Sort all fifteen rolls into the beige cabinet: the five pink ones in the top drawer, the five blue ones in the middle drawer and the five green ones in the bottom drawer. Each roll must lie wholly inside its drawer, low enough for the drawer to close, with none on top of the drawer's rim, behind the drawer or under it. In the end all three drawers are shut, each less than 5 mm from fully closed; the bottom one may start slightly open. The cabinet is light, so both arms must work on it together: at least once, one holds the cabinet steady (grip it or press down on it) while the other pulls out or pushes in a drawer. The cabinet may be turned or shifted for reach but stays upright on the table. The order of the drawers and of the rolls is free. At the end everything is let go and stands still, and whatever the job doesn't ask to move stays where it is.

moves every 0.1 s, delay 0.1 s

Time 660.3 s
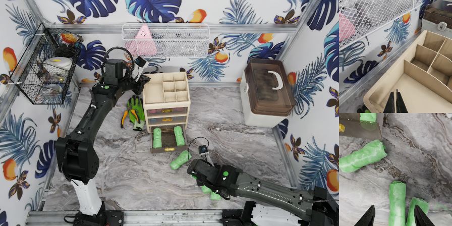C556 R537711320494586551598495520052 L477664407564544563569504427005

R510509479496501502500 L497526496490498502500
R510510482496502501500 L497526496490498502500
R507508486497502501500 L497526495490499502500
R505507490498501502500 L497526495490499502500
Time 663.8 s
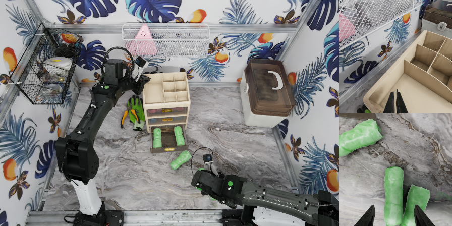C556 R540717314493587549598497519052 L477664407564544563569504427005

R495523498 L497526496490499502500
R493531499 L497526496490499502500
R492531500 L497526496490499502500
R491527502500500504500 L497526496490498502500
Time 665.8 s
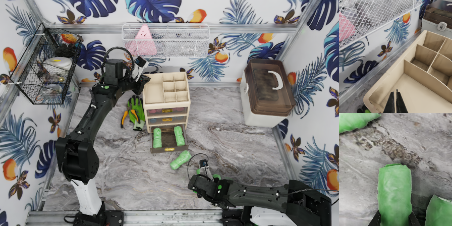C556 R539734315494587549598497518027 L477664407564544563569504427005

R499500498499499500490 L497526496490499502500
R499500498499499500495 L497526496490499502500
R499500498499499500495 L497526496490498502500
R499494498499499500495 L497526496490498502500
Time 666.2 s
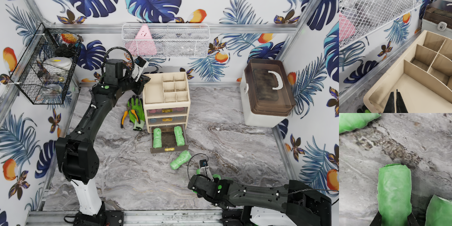C556 R539734315493587549598497518027 L477664407564544563569504427005

R499489498499499500505 L497526496490499502500
R495481502 L497526495490499502500
R489474507501500502500 L497526495490499502500
R475465519503501503500 L497526495490499502500
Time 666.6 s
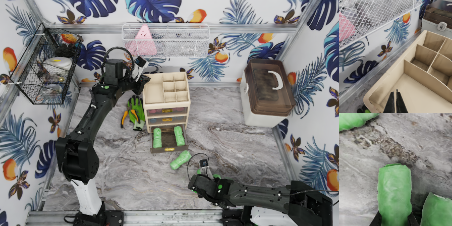C556 R538732315495587548598496518027 L477664407564544563569504427005

R468460528504502503500 L497526495490499502500
R462457536504503502500 L497526496490499502500
R461457539505503500500 L497526495490499502500
R467463537505503499500 L497526495490499502500
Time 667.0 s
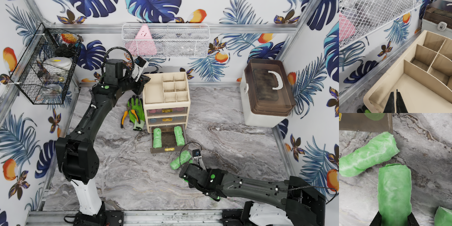C556 R525720325492586551599500515027 L477664407564544563569504427005

R473469534505502498500 L497526496490499502500
R479474532504503498500 L497526496490499502500
R488481523504502497500 L497526495490499502500
R485483525504502498500 L497526496490499502500
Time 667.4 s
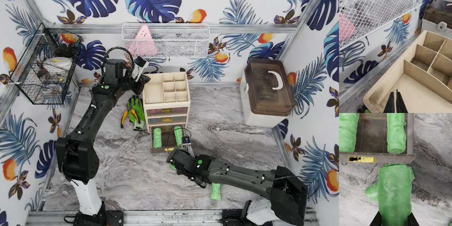C556 R516712335493584554599501512027 L477664407564544563569504427005

R483484528504502498500 L497526496490499502500
R476482536504502499500 L497526496490499502500
R482484528504501499500 L497526496490499502500
R482486528504501499500 L497526496490499502500
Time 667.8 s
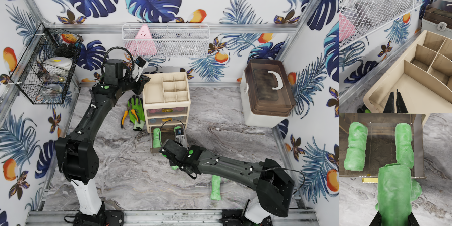C556 R510710342494584555599500511027 L477664407564544563569504427005

R481488529503501499500 L497526496490499502500
R474488537503502499500 L497526496490498502500
R481489529503501499500 L497526496490498502500
R483491527503501499500 L497526496490499502500
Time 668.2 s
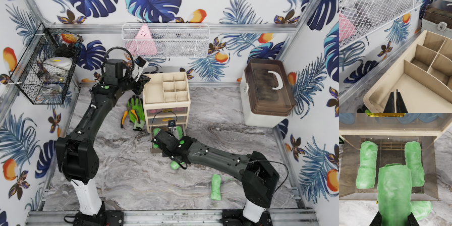C556 R501708352495583556600500509027 L477664407564544563569504427005

R485492524 L497526496490499502500
R482492528 L497526495490499502500
R485493525 L497526495490499502500
R490496520 L497526495490499502500
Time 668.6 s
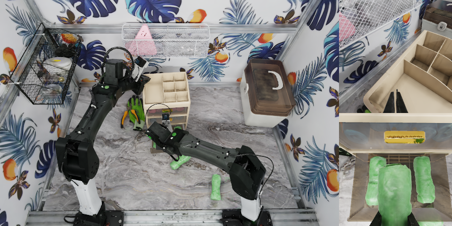C556 R495708359495582557600500509027 L477664407564544563569504427005

R493498516 L497526496490499502500
R494500514 L497526495490499502500
R494500512502500500500 L497526496490499502500
R495500510 L497526495490499502500
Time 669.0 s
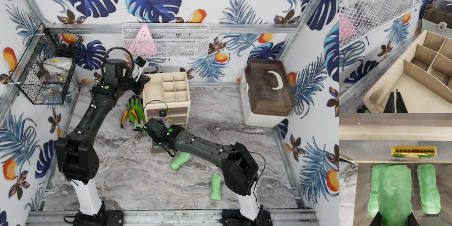C556 R494709362497583556600498509027 L477664407564544563569504427005

R496500508 L497526495490499502500
R496501509503501502500 L497526496490499502500
R495502509503501502500 L497526496490499502500
R497503508 L497526495490499502500
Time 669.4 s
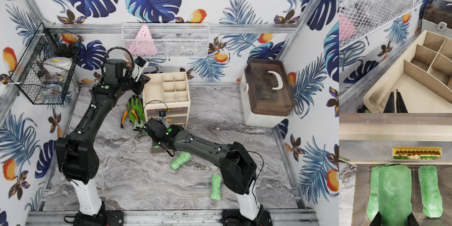C556 R493710363496582557600499509027 L477664407564544563569504427005

R498503506 L497526496490499502500
R499501505 L497526496490499502500
R499501505 L497526496490499502500
R500501504 L497526496490499502500
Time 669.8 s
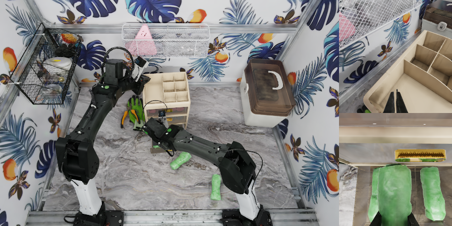C556 R493711364496582557600499509027 L477664407564544563569504427005

R500501504 L497526496490499502500
R500501503 L497526496490498502500
R501501503 L497526496490498502500
R501501503 L497526495490499502500
R501501503 L497526495490499502500
R501501503 L497526495490499502500
R500501503 L497526496490499502500
R501501502 L497526495490499502500
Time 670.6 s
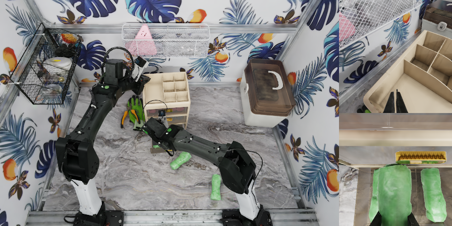C556 R493711364495582558600500509027 L477664407564544563569504427005

R501501502 L497526495490499502500
L497526495490499502500
L497526495490499502500
R501505502 L497526495490499502500
R501510502 L497526496490499502500
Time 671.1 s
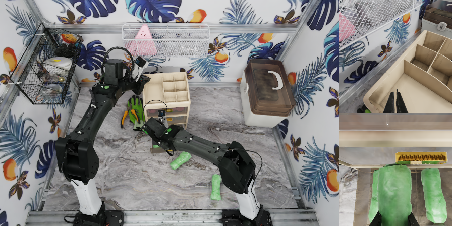C556 R493711365495581558600500508027 L477664407564544563569504427005

R501519501 L497526496490499502500
R501524502 L497526495490499502500
R500525503 L497526496490499502500
R498523505 L497526496490499502500
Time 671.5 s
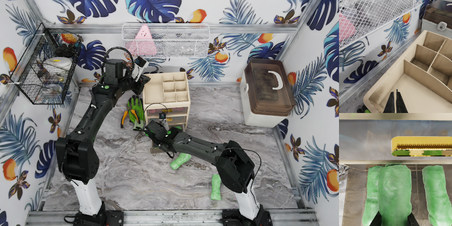C556 R494719364497582557600498508027 L477664407564544563569504427005

R497517506 L497526496490499502500
R496513506 L497526496490499502500
R497507504 L497526496490499502500
R497502503 L497526496490499502500
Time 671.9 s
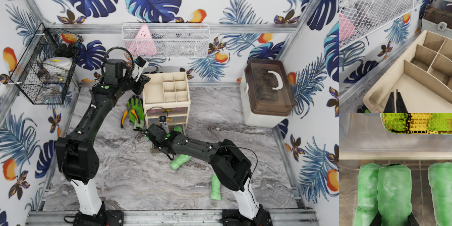C556 R494724365496582558600499508027 L477664407564544563569504427005

R498501501501499500514 L497526496490498502500
R499501501500499500512 L497526496490498502500
R499501500500499500507 L497526495490499502500
L497526495490499502500
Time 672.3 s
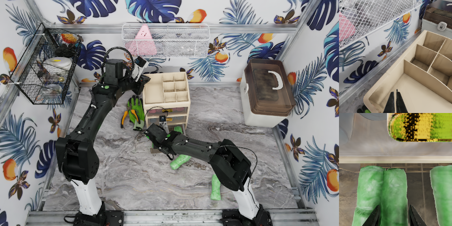C556 R493724366496581559600499508039 L477664407564544563569504427005

R500502499 L497526495490499502500
R501503499 L497526495490499502500
R501497498 L497526495490499502500
R501491497 L497526496490499502500
R501477495 L497526495490499502500
R501462494 L497526495490499502500
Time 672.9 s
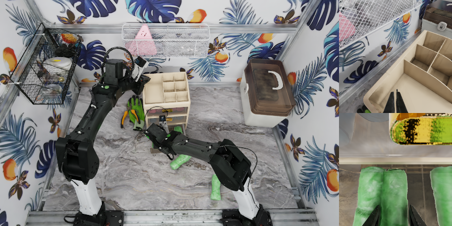C556 R494724366497581558600498509039 L477664407564544563569504427005

R503457491500501501500 L497526496490499502500
R507456488 L497526496490499502500
R518462478501503502525 L497526496490499502500
R525469470501504502525 L497526496490499502500
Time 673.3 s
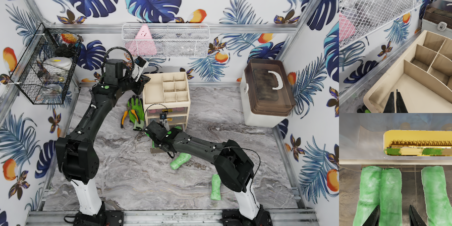C556 R496716364497582558600498508050 L477664407564544563569504427005

R527479466500504501513 L497526496490499502500
R527484465500505501500 L497526496490499502500
R528485466501505502500 L497526496490499502500
R531485464501506502500 L497526496490499502500
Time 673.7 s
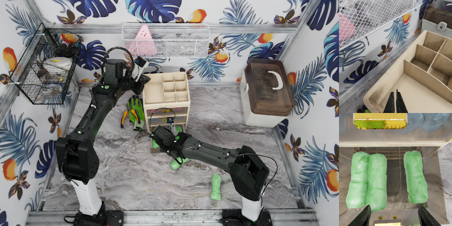C556 R505713354500582557600496505063 L477664407564544563569504427005

R522484474501505502500 L497526496490498502500
R521485475502505503500 L497526496490498502500
R525489472501506502500 L497526495490499502500
R532492464501506501500 L497526496490499502500
